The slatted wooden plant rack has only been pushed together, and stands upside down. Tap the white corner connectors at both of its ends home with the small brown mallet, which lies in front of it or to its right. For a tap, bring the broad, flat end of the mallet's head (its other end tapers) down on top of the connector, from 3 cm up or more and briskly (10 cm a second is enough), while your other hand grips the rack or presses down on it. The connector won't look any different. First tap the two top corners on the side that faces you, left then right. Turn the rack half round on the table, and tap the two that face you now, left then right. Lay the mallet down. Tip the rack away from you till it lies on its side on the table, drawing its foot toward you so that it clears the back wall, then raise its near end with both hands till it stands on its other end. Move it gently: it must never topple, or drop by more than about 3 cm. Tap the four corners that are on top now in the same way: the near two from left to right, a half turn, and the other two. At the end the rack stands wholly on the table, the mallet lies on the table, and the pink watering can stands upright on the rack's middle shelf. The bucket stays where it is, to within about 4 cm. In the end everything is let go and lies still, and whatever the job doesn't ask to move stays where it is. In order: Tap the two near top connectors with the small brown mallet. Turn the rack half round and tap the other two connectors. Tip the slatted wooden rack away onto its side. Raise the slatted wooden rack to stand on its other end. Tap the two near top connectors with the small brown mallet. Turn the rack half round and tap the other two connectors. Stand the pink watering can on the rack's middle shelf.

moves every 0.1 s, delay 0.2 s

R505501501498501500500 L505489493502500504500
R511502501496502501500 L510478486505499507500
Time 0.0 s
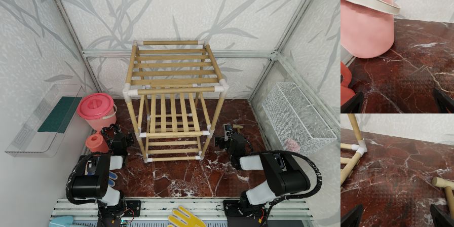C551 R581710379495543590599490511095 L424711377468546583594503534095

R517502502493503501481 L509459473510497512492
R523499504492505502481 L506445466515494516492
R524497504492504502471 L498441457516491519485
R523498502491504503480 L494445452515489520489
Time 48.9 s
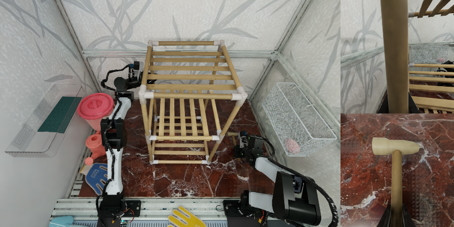C551 R599719359497576565600504499014 L484635422597482516517501401016

R500502498
R500502497
R500502498
R500502498
hold
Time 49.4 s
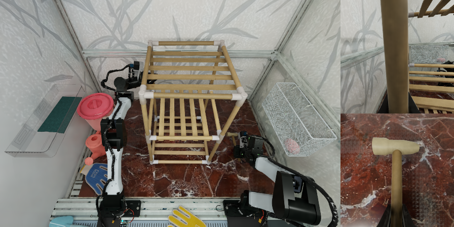C551 R599720359497577564600505499014 L484635422597482516517501401016

hold
R500510499501500497490
R500519499501499496490
R500521501502499495490
R503515506504500493490
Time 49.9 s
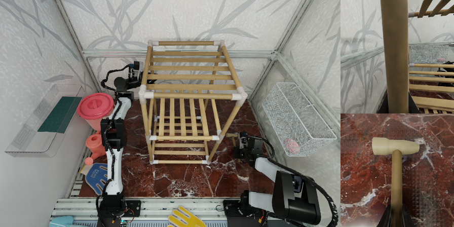C551 R599722357497578563600505499014 L484635422597482516517501401016

R503507507505500494490
R502507504503500495490
R502507500500500496527 L500500500500500500540
R501507498499500496527 L500500499500500500540
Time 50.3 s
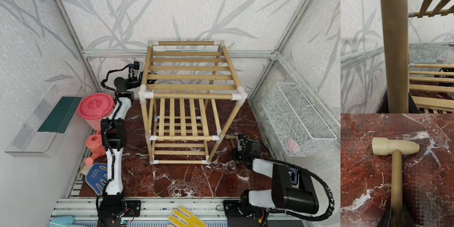C551 R599726358498576565600503499014 L484635422597482516517501401016

R501507496498500496520 L500498499503500500540
R501507495497500497500 L499491495511499500515
R501507495497500497500 L500488493513499500508
R501507495497500497500 L500487493513499501500
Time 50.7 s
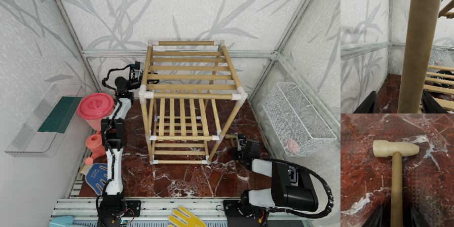C551 R599726360499574567600502499040 L484639424597483518516488402062

R501507495497500497500 L500488494511499501500
R501507495497500498500 L499490496509499500500
R501506494497500499500 L500491496506499500500
R500497494496500500500 L495494496503498500500
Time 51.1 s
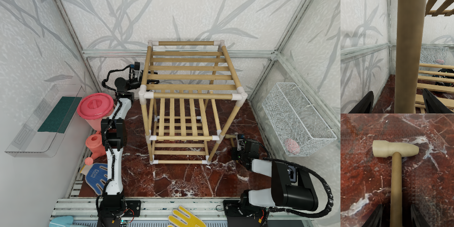C551 R599726360500574567600500499040 L484638423597482517516495401067

R500487494496500500500 L490499496500496500500
R500472494497500500500 L481500493498493499500
R500457499 L471496489498489499500
R496450506506498503500 L465487486501486499500
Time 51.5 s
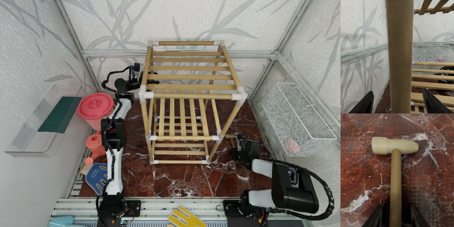C551 R599726358501576565600500499040 L484640423597483518518497402067

R493452508511496506500 L463483484502485499500
R488463505514493510505 L467484481502488499500
R483466505518491513500 L470490478500492499500
R481465505522489514506 L479492468498495499500
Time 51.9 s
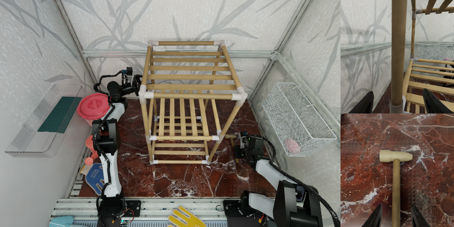C551 R599715357500574567600501500041 L473641419594483530529495404067

R478460506526487515500 L486491457497498500500
R477450508529486516506 L493485445498499500500
R476443508531486516505 L496479437499500501500
R475438506532485516507 L494481435500499500494
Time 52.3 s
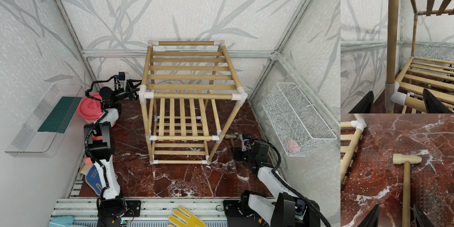C551 R595711355486565575599512507048 L466642411592484536535491407067

R474435504531485516505 L492486436499498500494
R475434503530484516505 L490492438498497499494
R476432501530484516500 L491496439498497499500
R476432497530483516500 L493497439499496499500
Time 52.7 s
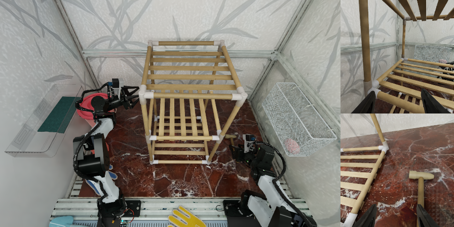C551 R589699355469541586594524523057 L463636390590484540539492408061

R476430492530482515500 L495498439499496499500
R475425483530480513500 L496498439500495499500
R474420475530479510500 L496498439500495499500
R472416465529478507500 L495499440501494499500
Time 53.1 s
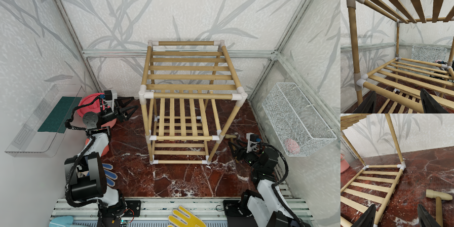C551 R584689354456519588587532537058 L461635373588483544543492410060

R470416457526476505500 L495499441500493499500
R469419457523475503500 L499502442501493499500
R468420459522475501500 L504505443501494498500
R469423466521475499500 L515511454501500496500
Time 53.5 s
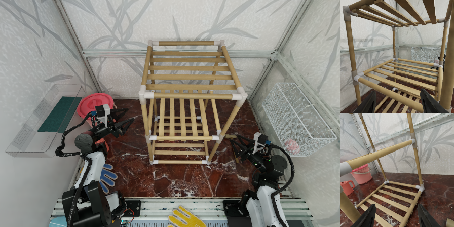C551 R578668346441493580576527558058 L458633354584481551551497414060

R469424470523476498500 L523516466500505493500
R471437476522478497500 L525514483499508491500
R472447478521481497500 L525510494498508490500
R474458480519486497500 L518504502497504492500
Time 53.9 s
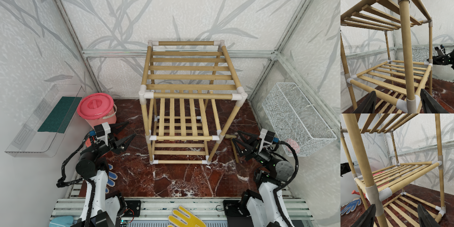C551 R570650341426479564560520577058 L464634338584477549551504414060

R476465483517490496500 L513503506497501494500
R484474488513495497500 L505505508495498495500
R493479492510499498500 L501506508495497496500
R499483495507501500500 L498505505496497497500
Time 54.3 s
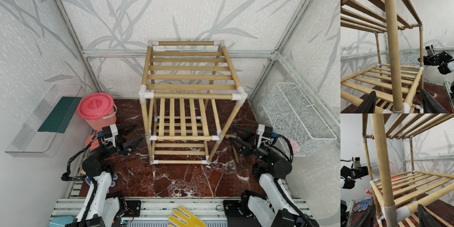C551 R563642338416474548547511588058 L471635337587472542544502410060

R500485496506501500500 L499504504497498498500
R500485496506501500500 L499505502497499498500
R500484495506501500500 L500504502497499498500
R500487496505501500500 L500504501497499498500
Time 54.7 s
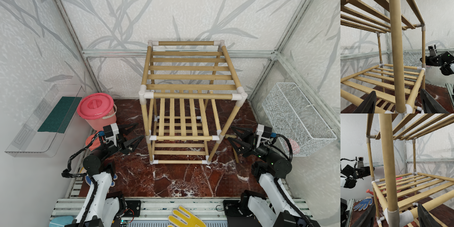C551 R562641338416473547546508588058 L471636338585472543545500411060

R500491496504501500500 L500504500497500499500
R500496498 L499504500
L499503501
hold
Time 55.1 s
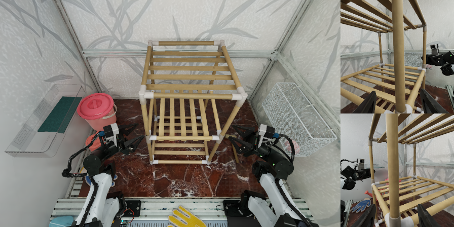C551 R562637337416471546547504588058 L471636339585471545546498411060

hold
hold
L501500498
L501500498
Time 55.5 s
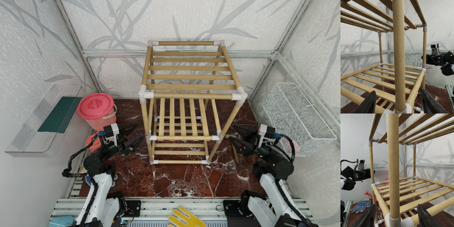C551 R562637337416471546547504588058 L471636339585471545546497411060

hold
hold
R489497504501498501500 L512497504501502499500
R478493508503497502500 L522493509503503498500
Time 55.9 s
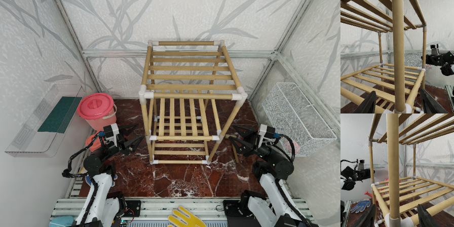C551 R562637337416471546547504588058 L471636338585471544546498411060

R474491511503497503500 L526490513503503497500
R478492516503500503500 L522486518504499497500
R486495517502503502500 L514485519504496497500
R489497517501503501500 L511484516505495498500
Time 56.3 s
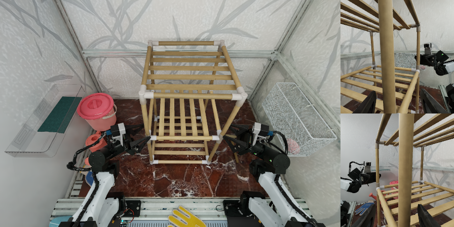C551 R554634336414468538540501591058 L478636338588470537538497408060

R494500513500503501500 L506486514504495498500
R496500509 L503486510504495499500
R499501505500502500460 L501488507504496499460
R500500503500502500460 L500490505503497499460
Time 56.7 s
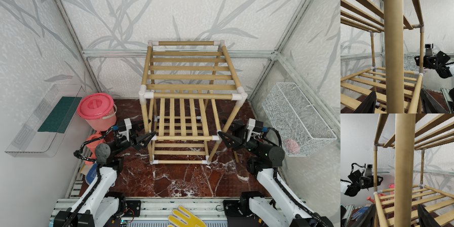C551 R550633341415466539541501591058 L483635343587468538539497408060

R500499501501501500461 L499490504503497499460
R500499500501500500481 L499490504503498500479
R500499500501500500486 L499491503503498500484
R500499500501500500485 L500491503502499499484
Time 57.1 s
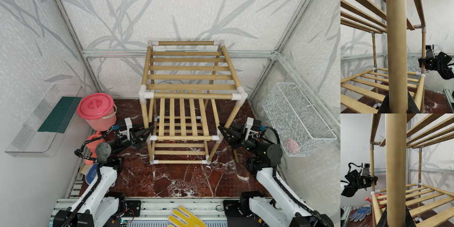C551 R549633342415466541543502590016 L483635343586468539541497409017

R500499499501500500485 L499491502502499499484
R503491499499500500490 L496483502500499499490
R505483500497500499490 L493476502497498499490
R505472502493499499490 L493465504494499499490
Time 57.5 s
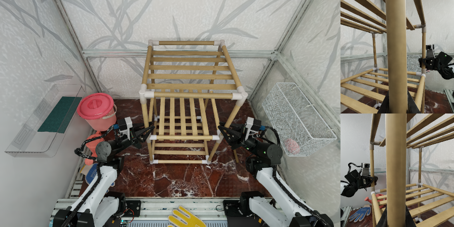C551 R550633342415466541543503590016 L483635344586468539541497409017

R503465502491499499490 L495458503493499499490
R503461503490499500490 L494454505491499499490
R502460503490499500490 L494452504491498498490
R502460504489498500490 L493452506490498498490
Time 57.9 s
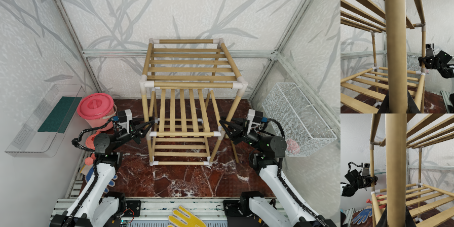C551 R550625346415472545543513589016 L483627348587474542540487409017

R502460507488498500490 L493452508489497498490
R501460510486498500490 L493452512488497498490
R501461511486498500490 L493453513488497498490
R501464512485498500490 L493456515487497498490
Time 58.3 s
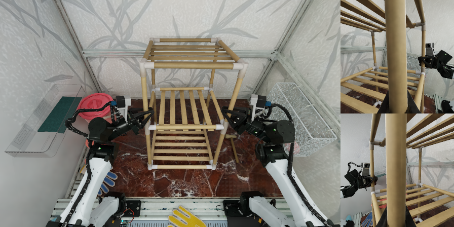C551 R550616350415478549543526586016 L483618351587482545540474412017

R501467513485498500490 L493458517487497498490
R501470515484498500490 L493462519486497498490
R501473516483498500490 L493465520486496498490
R501479517483498500490 L493471521486496498490
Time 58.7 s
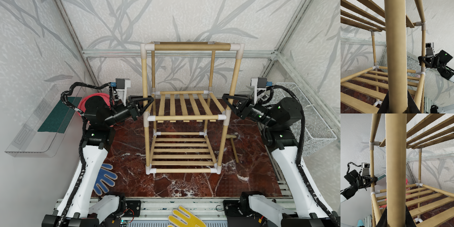C551 R550607358415489552543544579016 L483609358587492548541455420016

R501482518484498500490 L493475523485497499490
R501488519484498500490 L493481525486497499490
R501491520484499500490 L493484526486497499490
R501496520485499500490 L493490526488497499490
